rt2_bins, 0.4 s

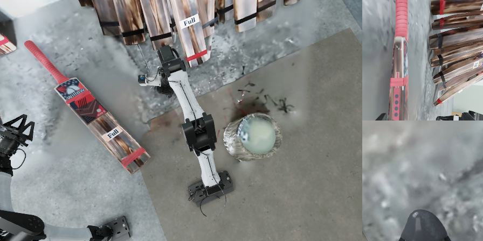R 494 -216 86, 16 33 -93, 92 -40 2, 30. L 544 330 167, 72 -61 -32, 15 -31 94, 65. Camera 176 -181 947, 16 -7 -98, -39 -92 0

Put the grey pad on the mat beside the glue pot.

0 113 85 137 128 130 100 186 128 128 128 128 128 128 79
